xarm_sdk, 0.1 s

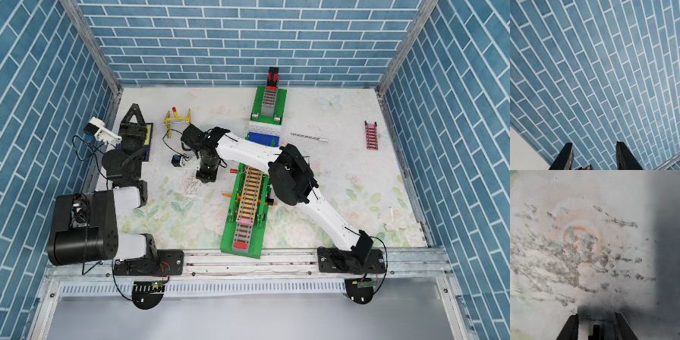R 294 163 20, 3 27 -96, 99 -11 0, 30. L 366 332 281, 95 2 30, -27 -40 88, 36. Camera -171 13 890, 49 -3 -87, -1 -100 2
right.set_servo_cartesian([293.9, 162.6, 19.7, 179.9, -15.5, 83.5])
right.set_gripper_position(275)
left.set_servo_cartesian([366.3, 331.8, 280.7, 71.2, -22.4, 98.3])
left.set_gripper_position(335)

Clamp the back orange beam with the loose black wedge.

right.set_servo_cartesian([294.7, 164.9, 19.9, 180.0, -15.8, 83.5])
right.set_gripper_position(279)
left.set_servo_cartesian([366.1, 331.9, 280.9, 71.2, -22.4, 98.2])
left.set_gripper_position(336)
